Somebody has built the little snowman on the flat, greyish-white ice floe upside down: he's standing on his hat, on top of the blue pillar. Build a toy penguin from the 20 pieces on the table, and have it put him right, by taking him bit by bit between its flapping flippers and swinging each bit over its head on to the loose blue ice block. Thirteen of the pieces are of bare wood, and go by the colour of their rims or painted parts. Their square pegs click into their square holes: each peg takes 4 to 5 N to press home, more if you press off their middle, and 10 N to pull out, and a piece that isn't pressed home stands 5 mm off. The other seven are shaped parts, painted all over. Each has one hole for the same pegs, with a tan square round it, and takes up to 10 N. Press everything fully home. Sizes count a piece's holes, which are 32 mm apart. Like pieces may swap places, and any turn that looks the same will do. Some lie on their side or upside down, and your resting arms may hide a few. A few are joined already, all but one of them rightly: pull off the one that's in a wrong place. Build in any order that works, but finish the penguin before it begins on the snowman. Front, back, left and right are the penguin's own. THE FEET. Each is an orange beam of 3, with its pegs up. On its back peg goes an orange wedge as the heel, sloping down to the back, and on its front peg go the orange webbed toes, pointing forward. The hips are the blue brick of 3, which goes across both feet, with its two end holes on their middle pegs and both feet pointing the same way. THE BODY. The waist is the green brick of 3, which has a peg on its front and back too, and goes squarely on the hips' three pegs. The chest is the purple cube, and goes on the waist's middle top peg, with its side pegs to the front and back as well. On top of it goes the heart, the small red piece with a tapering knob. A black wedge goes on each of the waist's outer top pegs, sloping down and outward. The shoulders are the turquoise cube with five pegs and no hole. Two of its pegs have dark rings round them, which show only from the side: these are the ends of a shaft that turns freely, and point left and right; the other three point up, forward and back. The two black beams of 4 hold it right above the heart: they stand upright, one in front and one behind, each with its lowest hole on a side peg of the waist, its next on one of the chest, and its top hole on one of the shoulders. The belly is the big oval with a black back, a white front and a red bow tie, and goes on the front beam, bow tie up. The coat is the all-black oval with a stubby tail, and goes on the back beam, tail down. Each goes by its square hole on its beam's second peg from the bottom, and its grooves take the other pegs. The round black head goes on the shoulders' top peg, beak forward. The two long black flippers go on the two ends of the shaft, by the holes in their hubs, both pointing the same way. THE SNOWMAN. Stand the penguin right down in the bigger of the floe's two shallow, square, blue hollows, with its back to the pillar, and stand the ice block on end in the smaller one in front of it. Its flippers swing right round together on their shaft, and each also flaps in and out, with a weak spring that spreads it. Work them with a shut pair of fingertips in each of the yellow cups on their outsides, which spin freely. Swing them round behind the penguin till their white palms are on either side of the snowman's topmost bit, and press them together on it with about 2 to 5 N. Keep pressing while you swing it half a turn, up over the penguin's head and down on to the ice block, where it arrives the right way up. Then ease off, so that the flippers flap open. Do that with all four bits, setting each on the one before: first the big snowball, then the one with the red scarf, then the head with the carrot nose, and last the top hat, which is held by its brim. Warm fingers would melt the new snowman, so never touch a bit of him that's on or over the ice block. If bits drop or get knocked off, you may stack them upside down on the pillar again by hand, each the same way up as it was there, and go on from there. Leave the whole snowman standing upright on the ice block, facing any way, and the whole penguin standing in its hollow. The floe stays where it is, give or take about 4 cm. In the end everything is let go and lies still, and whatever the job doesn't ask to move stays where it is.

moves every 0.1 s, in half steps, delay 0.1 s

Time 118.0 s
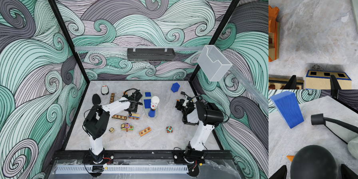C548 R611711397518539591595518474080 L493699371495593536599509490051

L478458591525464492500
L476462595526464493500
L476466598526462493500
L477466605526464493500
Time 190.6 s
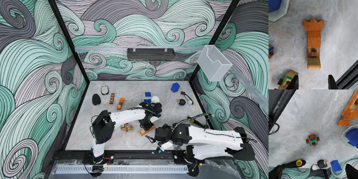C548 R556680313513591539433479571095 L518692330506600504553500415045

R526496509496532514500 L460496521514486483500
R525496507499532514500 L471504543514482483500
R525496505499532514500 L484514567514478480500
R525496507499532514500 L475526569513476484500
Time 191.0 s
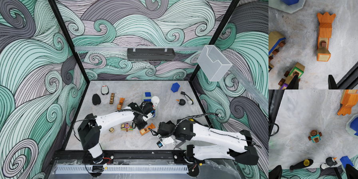C548 R560679316513592537448475582095 L510689333514598512559501419045

R528494508500534516500 L469522572516474481505
R529494509499536517500 L473514573519476479505
R525496507499532514500 L475510569520478480500
R525496507500534516500 L471510573520476480500
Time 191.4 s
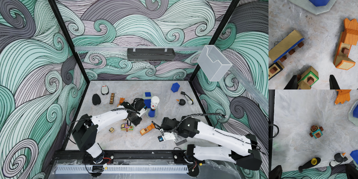C548 R565678319513593535465472589095 L502692343518596520571501429049

R525496507499534517500 L469510574523476480500
R523496509499534517500 L468510570521478482500
R524496506502534517500 L464508571522476483500
R522494504503532519500 L462506572524476482500
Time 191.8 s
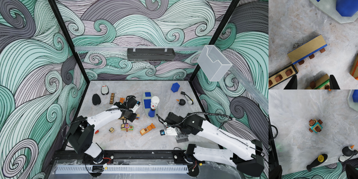C548 R569677321514594533484470594095 L494694352522593530580501440049

R521494503503530519500 L464506568524478485500
R523494502504532517500 L458504571527476485505
R521496500504534517500 L457502572527476485505
R518498500504532517500 L457500566527476485500
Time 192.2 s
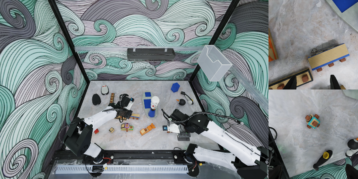C548 R574675322512594533501467594095 L485696361522588541587501451052

R521496500506534519500 L454498569528476486500
R521496500506536519500 L450498570529474485500
R520496501507532518500 L453496565528476486500
R523496502509536519500 L447496564529474488500
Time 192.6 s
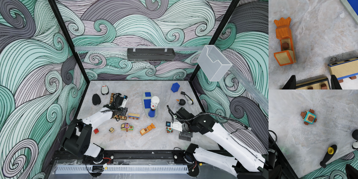C548 R578674322511594533520465591095 L476698369519583552593501464053

R524494503508540522500 L446494566532474488500
R517496501507532518500 L459492554526480491500
R518494503509532519500 L474502552522486492500
R520494504508536522500 L489512552520490493500
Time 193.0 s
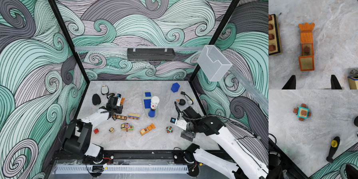C548 R583673322510593535540464585095 L467698375515577563597501476053

R527490503511544525500 L495528546515494495500
R524490503514546525500 L499538538507496496500
R521488500515544524500 L502524527507498496500
R523488499517546525500 L503512521507498496500
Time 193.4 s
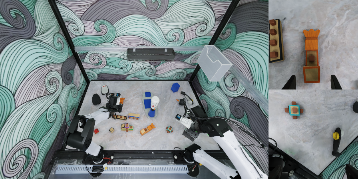C548 R589671321510593536561465572095 L466701380514574566598500479053

R524488497518546524500 L503504516507498496500
R523486496518546524500 L502508511
R521486497518546524500 L502510509
R521486497518546524500 L502512509
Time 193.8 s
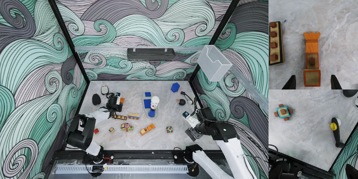C548 R594670320511591539578467553095 L466701381514572567598500480053

R521484497521544524500 L502512509
R520482499522542523500 L502512509
R517480498525542520500 L501512507
R514478498527538519500 L501512507
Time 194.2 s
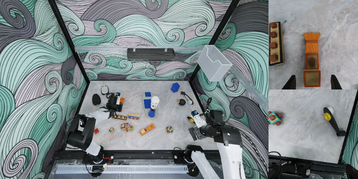C548 R600669317514590541593473526095 L466701381514572568598500480053

R514478498529538518500 L501512504
R517478498527540519500 L501512504
R518484511517532517500 L501512504
R518488524509524519500 L501512504
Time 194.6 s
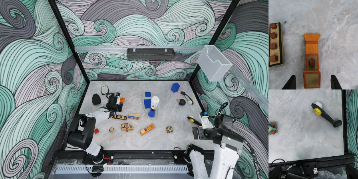C548 R605668314519588543598482493095 L466701382514572568598500480053

R524496543497518521500 L501512504
R534504555488520523500 L501512504
R543512568487518519500 L501512504
R548514577492518512500 L500510503
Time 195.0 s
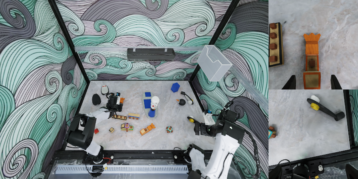C548 R608670317511594532598494483095 L466702382514572568598499480053

R546508574501514504500 L500504500
R542502570506512498500
R538498562510508494500
R534496558510506494500
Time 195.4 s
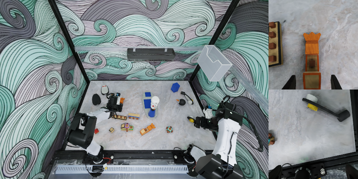C548 R613675325504598522597501477095 L466702382514572568598499480053

R532492552512504492500
R528492547512504492500
R523490541512502492500
R521490537510502494500
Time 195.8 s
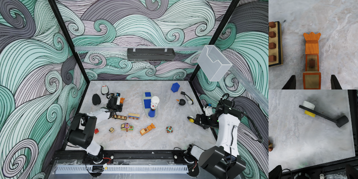C548 R616677330504598521597501475095 L466702382514571568598499480053

R520490535509502492500
R520490535509502492500
R520490535509502492500
R519488531510502494500
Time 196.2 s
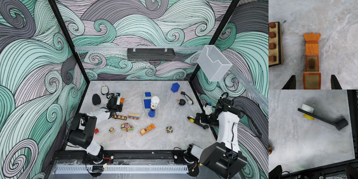C548 R618678332504598520597501475095 L466702382514571569598499480053

R515486527510502494500
R511484522512500492500
R510484521512500492500
R510484521510500494500
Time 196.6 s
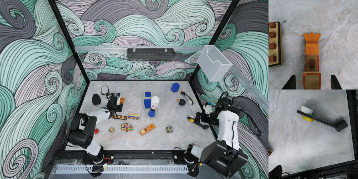C548 R618678333504598519597501475095 L466702382514571569598499480053

R510484521510502494500
R510484521510500494500
R510486521510500494500
R509486519510500494500
R510486521510500494500
R511486519510500494500
R510486518510500494500
R509486519510500494500
R509486519510500494500
R510486521510500494500
R509486519510500494500 L500508506
R509486519510500494500 L501514510
R510486521510500494500 L502528517
R510486521510500494500 L503534524
R510486521510500494500 L504534529
R510486518510500494500 L503524531
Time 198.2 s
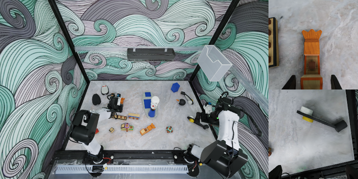C548 R618678334504598520597501475095 L466708383514573567598499481053

R509486519510500494500 L504510529506502498500
R509486516509500495500 L505502530509502498500
R507488515509500495500 L505496530509502498500
R507488515509500495500 L506498529507502499500
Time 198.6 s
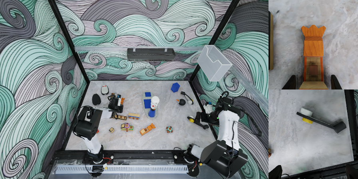C548 R619678334505598521597501475095 L466713385513573567598499481053

R506490513507500496500 L505496527507502499500
R506490513507500496500 L506496529507502499500
R505490512507500496500 L506498529506502498500
R505490512507500496500 L507498526
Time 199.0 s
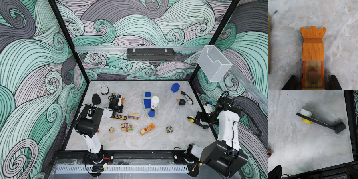C548 R619678334505598521597501475095 L467715387513573567598499481053

R505490512507500496500 L503498519
R505490512506500495500 L502498511
R505490512507500496500 L501500510
R505490512507500496500 L502498509
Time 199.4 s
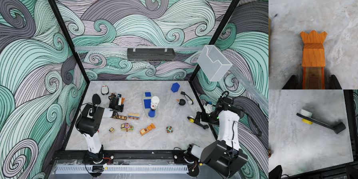C548 R619678335505598521597501475095 L467715389514572569598499482053

R505490509506502495500 L502498509
R505490509505502496500 L502500509
R505490509505500496500 L502498509
R505490509505500496500 L502498509
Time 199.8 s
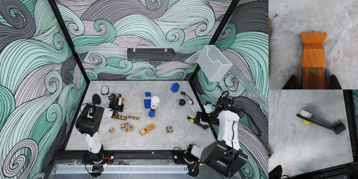C548 R619678335505597522597500474095 L467715389514571569598499482053

R504492507 L502498509
R502494506 L502498509
R502494506 L502500509
R504494507 L501500507
R504494507 L501498504
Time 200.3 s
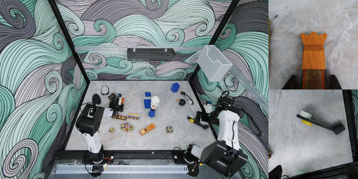C548 R619677335506597522597500474095 L467715390514571569598499482053

R504494507
R502494506
R502494506
R504494505
R504494505
R504494505
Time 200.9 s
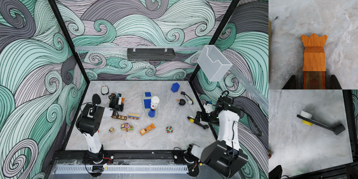C548 R619677335506597522597500475095 L467714390514571569598499482053

R504494505 L500504497
R504494505 L500504497
R504494505
R504494505
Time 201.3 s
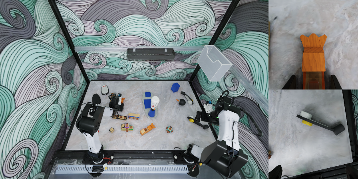C548 R619677335506597522597500475095 L467714390514571569598499481053

R503496503
R501496502
hold
hold
L500502500500500500460
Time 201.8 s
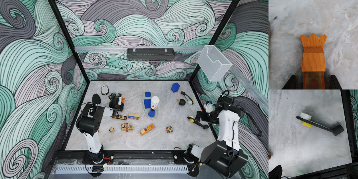C548 R620677336507597523597499475095 L467714390514571569598499481053

L500500500500500500460
L500500500500500500465
L499500498500500500470
L500500500500500500470
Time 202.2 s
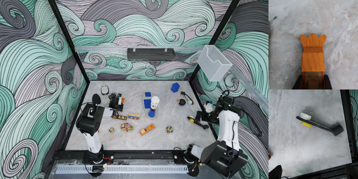C548 R620677336507597523597499474095 L467714390514571569598499481031

L500500500500500500470
L499490498
L500478500
L503462497
L508446493500502500490
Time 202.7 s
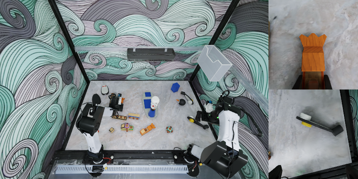C548 R620677336507597524597499474095 L467714390514572568598499481031

L521434482503506500490
L536428477504510499490
L555438463504514499490
L567450452504516499490
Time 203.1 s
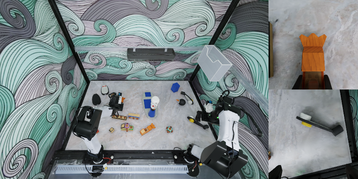C548 R620677336507597524597499474095 L469708387516573566598499478031

L568458447504516499490
L562464441504514499490
L556470436502512499490
L556472433500512500490
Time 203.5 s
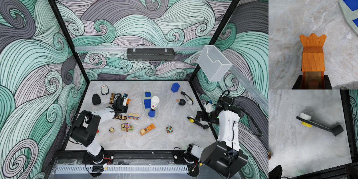C548 R620677336507597524597499474095 L481703379524572565594499466031

L534478454502506499490
L532478451502506499490
L534478444502508499490
L543474434502510499490
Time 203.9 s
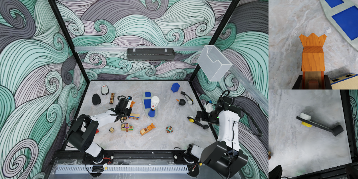C548 R620677336507597524597499474095 L489700371529573562591499458031

L552468429503512497490
L549470428502512499490
L543474428502510499490
L539476426502510499490
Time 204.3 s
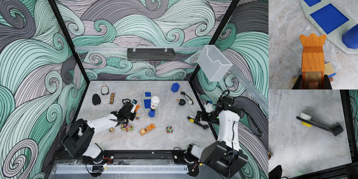C548 R620677336507597524597499474095 L499696360536573558585499448031

L537476426502510499490
L535476425502510499490
L518482450
L514484449502504499490
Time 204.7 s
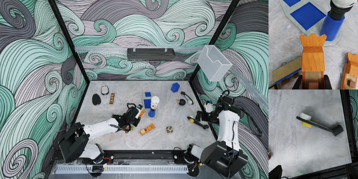C548 R620677336507597524597499474095 L507693348542573554579499439031

L516484442502506499490
L522480425503510497490
L537484423503512497490
L543490434503510497490
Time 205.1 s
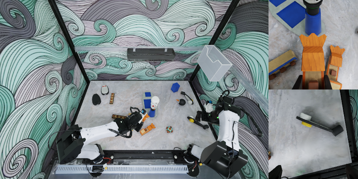C548 R620677336507597524597499474095 L512691338547573550574499432031

L540496452502506499490
L556494476503502497490
L573486495503502495490
L589480502505502493490
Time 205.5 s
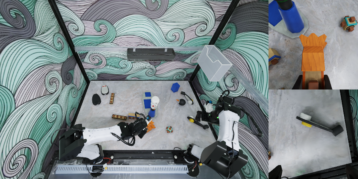C548 R620677336507597524597499474095 L519693329549575545568500427031

L596474507505502490490
L600472511506502489490
L600472514505502488490
L571474512505500488490
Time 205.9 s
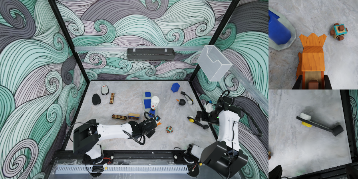C548 R620677336507597524597499474095 L533694329550576543565501424031

L570476516506498489490
L575478522505498490490
L586480529505498490490
L576486542505492493490
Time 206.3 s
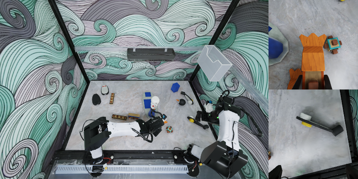C548 R620677336507597524597499474095 L545693332551574543564500423031

L563492557505488493490
L556496568503484495490
L550498579505480496490
L547498581503478497490
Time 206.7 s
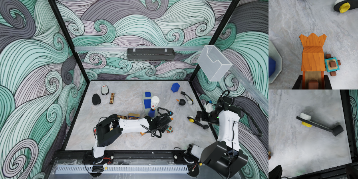C548 R620677336507597524597499474095 L556694340552573544566499425031

L547498579503478497490
L545500577503478497490
L544502578503478497490
L540504577502478499490
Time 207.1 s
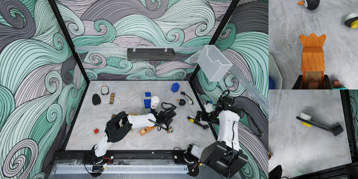C548 R620677336507597524597499474095 L566695352549572549572499430031

L523502554503482500490
L518506545503484500490
L514510541501484502490
L521510543502484499490
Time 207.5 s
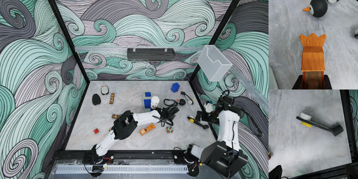C548 R620677336507597524597499474095 L572697360545572552576499435031

L512518535502486499490
L500522524503488500490
L497520515503490500490
L502516514503492497490
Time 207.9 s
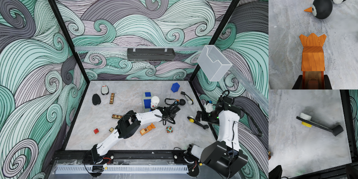C548 R620677336507597524597499474095 L574701364543573553578499437031

L502510514505492496490
L503506513505492496490
L503506513505492493490
L503510513505492493490
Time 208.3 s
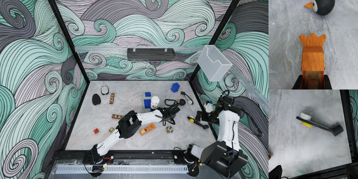C548 R620677336507597524597499474095 L574704364542574553578500438031

L502512511505492496490
L499512511505492496490
L498510510503492497490
L498506510505492496490
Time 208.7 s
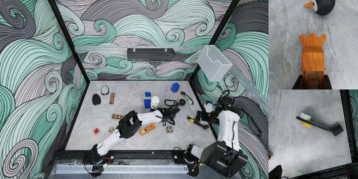C548 R620677336507597524597499474095 L574705364542573553578500438031

L498504510505494496490
L498504510505494496490
L498502510503494497490
L499500511503494497490
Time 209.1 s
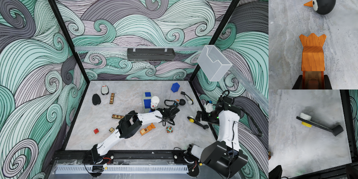C548 R620677336507597524597499474095 L574706364543573553578500438031

L499498511503494497490
L501498510503494497490
L501498510505494496490
L499498508505494496490
L499496508505494496490
L499498508505494496490
L499498508503494497490
L499498508503494497490
L499506508503494497490
L499514508503494497490
L499524508502494496490
L499530508502494496490
L498526507502494496490
L499524508502494496490
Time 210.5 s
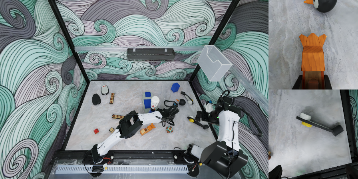C548 R620677336507597524597499474095 L574709365542573553579500438031

L499520508503494495490
L502520509502494493490
L499516508502494496490
L499516508500494494490
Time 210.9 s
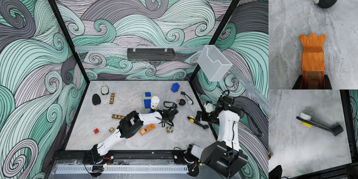C548 R620677336507597524597499474095 L574712365542573553579500438031

L501518507500494494490
L501518507500494494490
L501516504500496494490
L500512506502496496490
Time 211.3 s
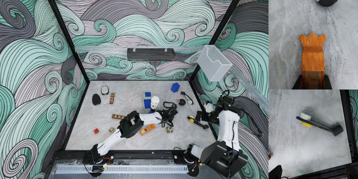C548 R620677336507597524597499474095 L574713365542573554579499439031

L500508506502496496490
L500506506502496496490
L500506506502496496490
L500506506
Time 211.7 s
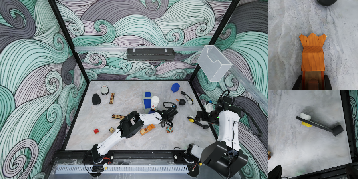C548 R620677336507597524597499474095 L574714365543573554579499439031

L498506504
L498506504
L498506504
L498506504
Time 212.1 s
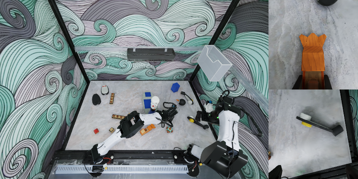C548 R620677336507597524597499474095 L574714365543573554579499439031

L498506504
L498504504
L497504503
L497504503
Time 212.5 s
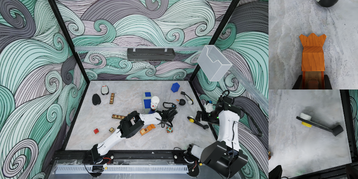C548 R620677336507597524597499474095 L575714366544572554579498439031

L497504503
L497504503498498501518
L496504501498498501518
L496504501498498501516
